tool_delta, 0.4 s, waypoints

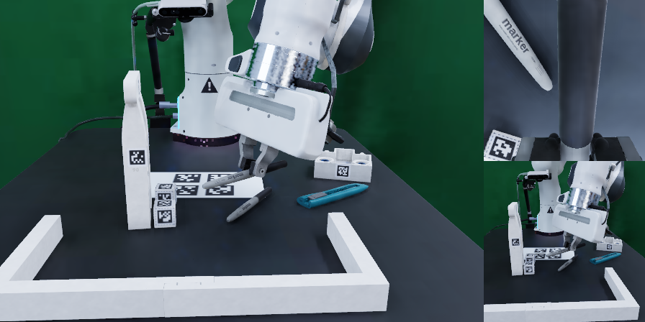R 16 191 592, -26 95 -14, 56 3 -83, 12. Camera 279, 0 30 95, 100 -1 0

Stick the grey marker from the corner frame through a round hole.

R478467511513496547495
